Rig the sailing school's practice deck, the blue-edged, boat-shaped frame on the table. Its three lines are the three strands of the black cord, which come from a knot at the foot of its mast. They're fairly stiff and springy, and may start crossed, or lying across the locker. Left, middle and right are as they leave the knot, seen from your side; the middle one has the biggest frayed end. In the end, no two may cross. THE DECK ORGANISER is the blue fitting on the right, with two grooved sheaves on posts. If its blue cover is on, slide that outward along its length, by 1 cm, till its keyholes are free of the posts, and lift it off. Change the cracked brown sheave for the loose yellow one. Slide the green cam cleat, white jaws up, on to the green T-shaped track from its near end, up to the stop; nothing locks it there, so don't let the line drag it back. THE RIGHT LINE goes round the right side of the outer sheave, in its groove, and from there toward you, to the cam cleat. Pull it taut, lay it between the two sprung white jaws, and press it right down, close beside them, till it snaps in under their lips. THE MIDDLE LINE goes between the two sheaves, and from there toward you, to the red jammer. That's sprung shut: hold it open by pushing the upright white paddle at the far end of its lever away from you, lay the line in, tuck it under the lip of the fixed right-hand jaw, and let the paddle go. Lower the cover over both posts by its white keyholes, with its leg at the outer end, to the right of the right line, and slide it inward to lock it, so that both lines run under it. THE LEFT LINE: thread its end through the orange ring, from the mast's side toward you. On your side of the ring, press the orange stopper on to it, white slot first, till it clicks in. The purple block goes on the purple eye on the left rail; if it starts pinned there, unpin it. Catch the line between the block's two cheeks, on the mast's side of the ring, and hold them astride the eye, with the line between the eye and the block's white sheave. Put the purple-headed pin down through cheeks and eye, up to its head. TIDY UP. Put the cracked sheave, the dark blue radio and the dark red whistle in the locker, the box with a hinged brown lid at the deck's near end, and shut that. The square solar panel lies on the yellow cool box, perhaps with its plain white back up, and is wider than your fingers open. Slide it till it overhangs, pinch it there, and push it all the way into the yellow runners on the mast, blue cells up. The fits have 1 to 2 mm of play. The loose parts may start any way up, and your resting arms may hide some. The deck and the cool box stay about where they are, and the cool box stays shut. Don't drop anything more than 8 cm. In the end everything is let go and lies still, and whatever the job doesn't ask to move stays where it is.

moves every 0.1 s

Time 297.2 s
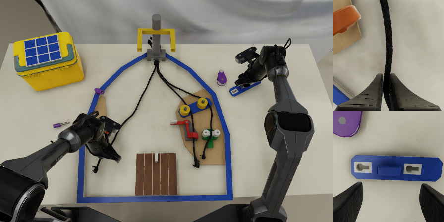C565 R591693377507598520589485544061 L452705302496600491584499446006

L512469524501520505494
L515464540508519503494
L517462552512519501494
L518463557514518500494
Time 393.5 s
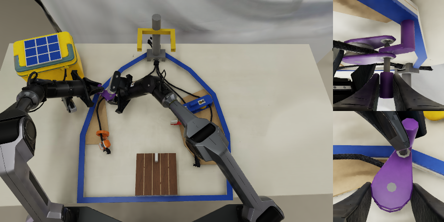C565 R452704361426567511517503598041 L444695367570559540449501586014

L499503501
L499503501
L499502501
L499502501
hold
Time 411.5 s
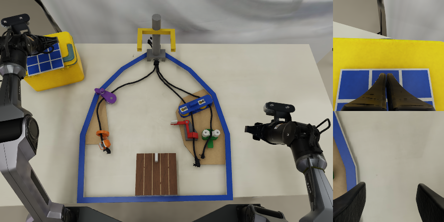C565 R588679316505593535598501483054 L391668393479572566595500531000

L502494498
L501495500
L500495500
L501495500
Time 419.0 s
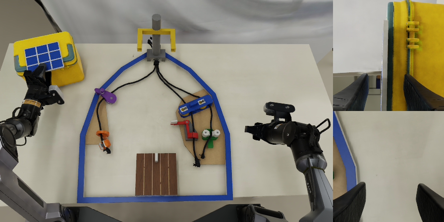C565 R588679316506593535598501483054 L397677374507503600500600497038

L502498502501500501462
L502498502501500500477
L502500501500500500495
L502503501
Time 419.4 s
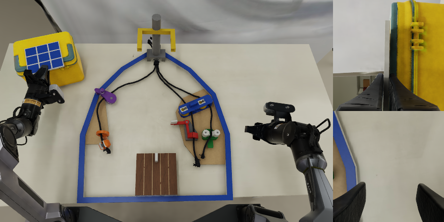C565 R588679316506593535598501483054 L398675374507501600500600499005

L501502500499500500496
hold
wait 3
L514488503500502500495
L527474506501503500495
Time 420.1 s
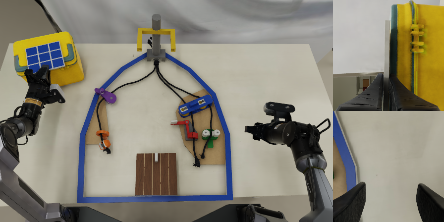C565 R588679316506593535598501483054 L400675375507503600499600497005

L539473508502504500495
L543473507504504500495
L542475506506504500495
L541477504507504500495
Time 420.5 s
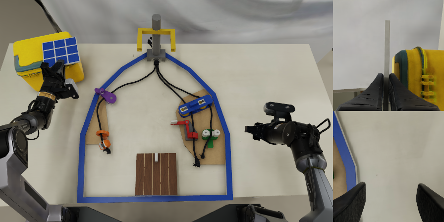C565 R588679316506593535598501483054 L415671378513503599500600497005

L541479502507504500495
L541479501507503500495
L541480498506503500495
L541480497506503499495
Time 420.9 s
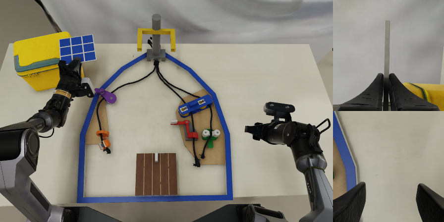C565 R588679316506593535598501483054 L428669379518501598499600499005

L541481496506503499495
L541482494506503499495
L541483492506503500495
L540483491506503500495
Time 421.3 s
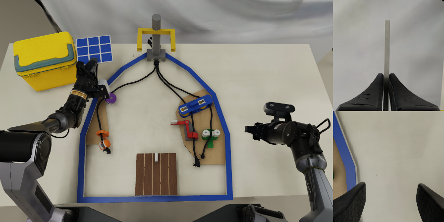C565 R588679316506593535598501483054 L445668378523500597500600500005

L540483489506503499495
L539482488506503499495
L539482487506503499495
L538482485506503499495
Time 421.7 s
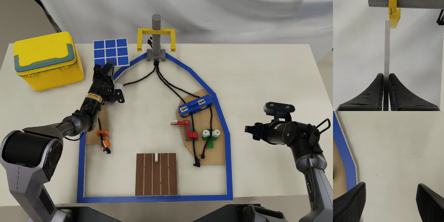C565 R588679316506593535598501483054 L459668375528500596500600500005

L538483483505503499495
L537484483505503499495
L536485481505503498495
L535487480505503498495
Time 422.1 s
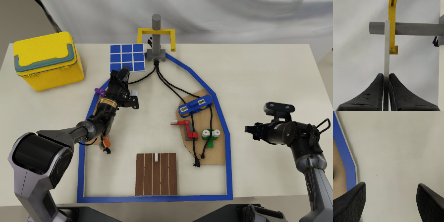C565 R588679316506593535598501483054 L473668369533500595500600500005

L535487479504503499495
L534488477504503499495
L534490475504503499495
L532491475504503499495
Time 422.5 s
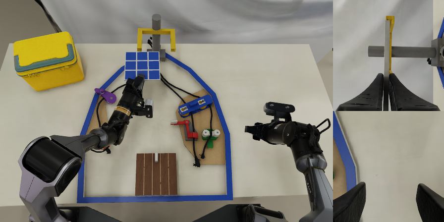C565 R588679316506593535598501483054 L487669362538501593499600499005

L530492475504503499495
L527494475504503499495
L524496477504502499495
L515494484505501498495
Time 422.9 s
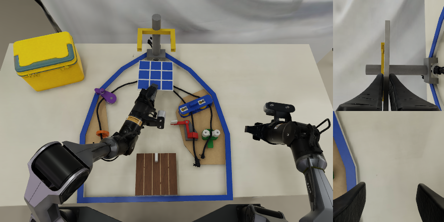C565 R588679316506593535598501483054 L497671354542502591499600498005

L506494501505499498495
L500495513505499498495
L497494519505498498495
L496491519505498498495
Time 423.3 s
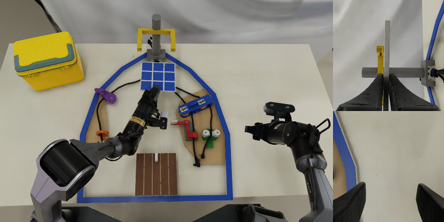C565 R588679316506593535598501483054 L498674356541502591498600498005

L498490516505499498495
L499490513504500498495
L499491512504501498495
L499491512504501498495
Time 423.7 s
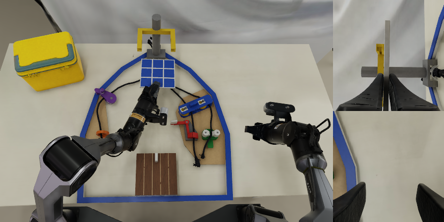C565 R588679316506593535598501483054 L498674359541502591499600499005

L499492512504500499495
L499491510504500499495
L499490508504500499495
L499490506504500499495
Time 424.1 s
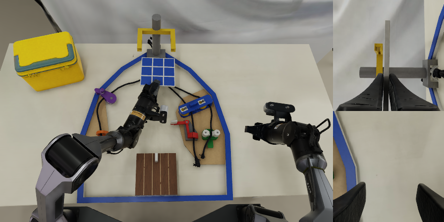C565 R588679316506593535598501483054 L498675361541502591499600499005

L499489504504500498495
L499489504504500498495
L498489503504500498495
L498489503504500498495
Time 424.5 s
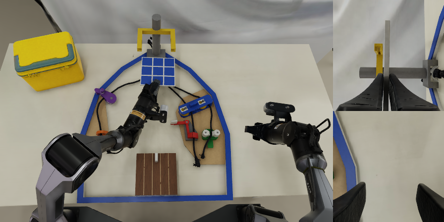C565 R588679316506593535598501483054 L498675361542502591499600499005

L499489503504500499495
L499490502503500499495
L499493501
L499496500
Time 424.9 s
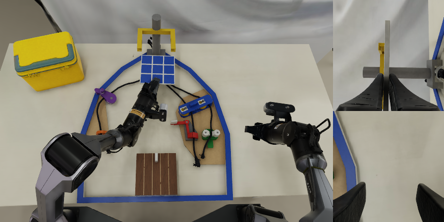C565 R588679316506593535598501483054 L498673362542499591499600501005

L500496500
L500497500
L500498500
L500498500
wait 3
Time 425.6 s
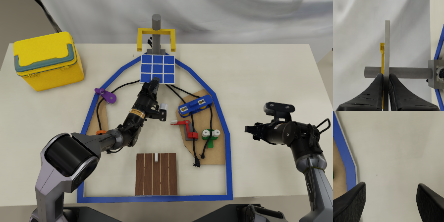C565 R588679316506593535598501483054 L498673362542499591500600502005

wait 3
L498499503500499500495
L497498506
L496498508500498500495
L496499508499498501495
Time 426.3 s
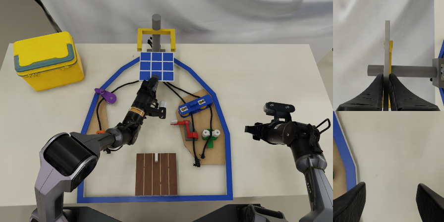C565 R588679316506593535598501483054 L497671364541497591500600503005

L498502507
L499504508
L499504507
L499505505
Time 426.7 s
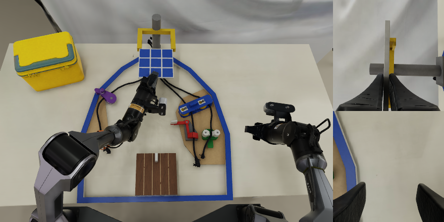C565 R588679316506593535598501483054 L497669366539497592500600504005

L500508502
L501509500
L501509500
L501508500
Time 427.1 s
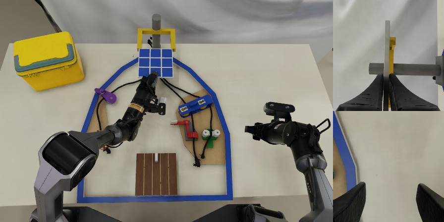C565 R588679316506593535598501483054 L496670366539498592500600503005

L501507500
L501504500
L501502500
hold
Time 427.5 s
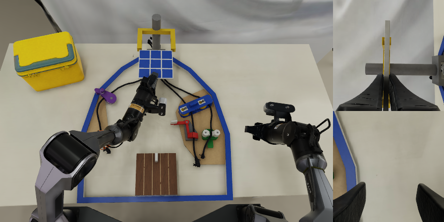C565 R588679316506593535598501483054 L497671367540499592499600502005

hold
L500499501
L500500502
L500500503
L500500504
L499500504
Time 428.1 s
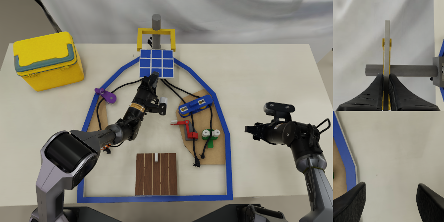C565 R588679316506593535598501483054 L497671367540499592499600502005

L498500505
L498500507
L498500508
L498500506
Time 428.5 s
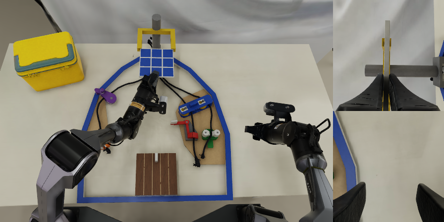C565 R588679316506593535598501483054 L497671368540499592499600502005

L498499506
L498499506
L498499506
L498499506
L498499506
L498499506
L498499506
L498499506
L498499506
L498499506
L498499506
L498499506
L497500503
L496500501
L496500503
L496500505
L496500506
L497500508
L497500508
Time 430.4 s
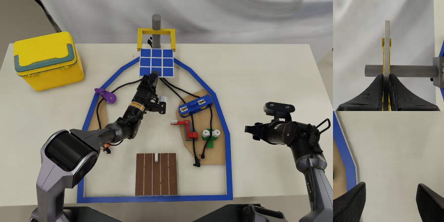C565 R588679316506593535598501483054 L497671368541499591499600502005

L497500507
L497500507
L497500507
L497500507
L497500507
L497500507
L497500507
L497500507
L497500507
L497500507
L497500507
L497500507
L497500503
L497500498
L497500494
L497501491
L497500490
L497500489
L498499490
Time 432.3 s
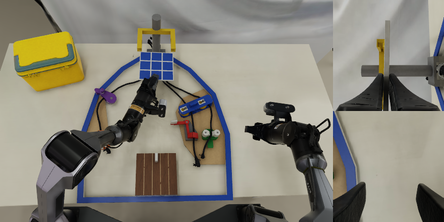C565 R588679316506593535598501483054 L497674366541501591497600500005

L499497490502498498495
L499495492502498498495
L498494495502498498495
L496495497
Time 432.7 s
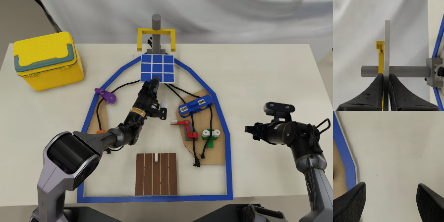C565 R588679316506593535598501483054 L498674364540500591498600501005

L496495498
L496495498
L496495498
L497495498
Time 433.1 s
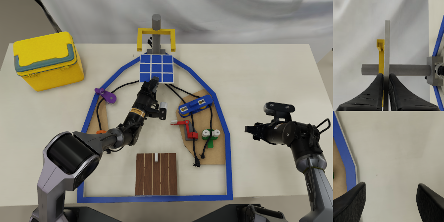C565 R588679316506593535598501483054 L497674364539500592499600501005

L499495499
L500497499
hold
hold
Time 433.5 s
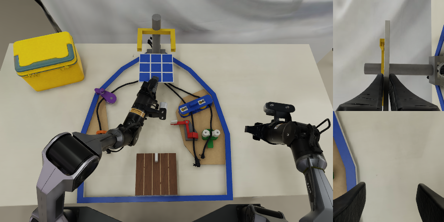C565 R588679316506593535598501483054 L497673363539498592499600502005

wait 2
L499498503
L498496505
L498497508
L499498510
L499499510
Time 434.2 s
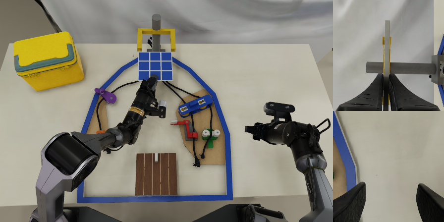C565 R588679316506593535598501483054 L496672364538498592500600503005

L501501507
L502503505
L502504504
L501504504
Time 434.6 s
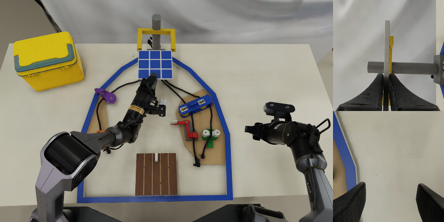C565 R588679316506593535598501483054 L496671366538497592500600503005

L501505503
L501505503
L501504502
L501504501
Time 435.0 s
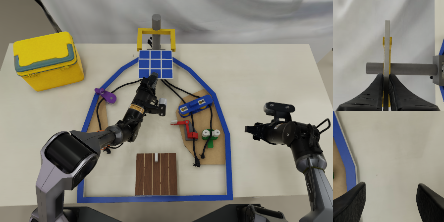C565 R588679316506593535598501483054 L496671366539498592500600502005

L500502500
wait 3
L500500501
L500500502
L500500503
L500500504
